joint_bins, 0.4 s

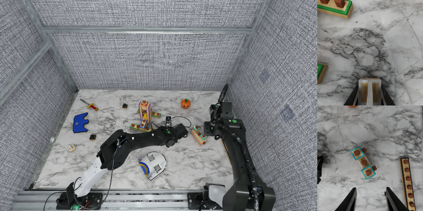R joints -6 68 62 -55 -3 -5, 289 -326 176, 47 -1 -88, -2 -100 0, 44. L joints -60 139 109 -39 -33 -54, 349 -120 19, 62 0 -79, 0 -100 0, 31. Camera -128 -60 869, 64 -1 -77, 0 -100 1

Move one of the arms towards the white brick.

128 128 128 128 128 128 122 128 127 126 131 128 129 121
